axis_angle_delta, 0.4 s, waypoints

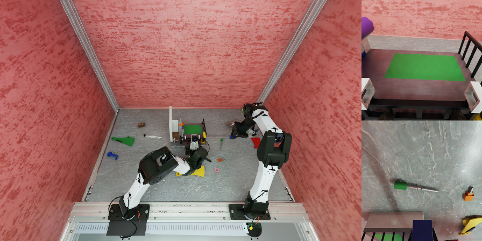R 397 -286 113, -1 34 -94, -100 -3 0, 16. L 382 -28 85, 98 4 -20, 5 -100 0, 58. Camera -126 56 892, 64 -1 -77, 0 -100 1

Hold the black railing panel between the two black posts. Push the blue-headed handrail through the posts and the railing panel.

right position: 0.1 0.0 0.1; rotation: 0.09 -0.60 -0.80 0.7; gripper: 0.0
left position: -0.3 0.1 -0.2; rotation: 0.27 0.44 -0.85 0.7; gripper: 1.8
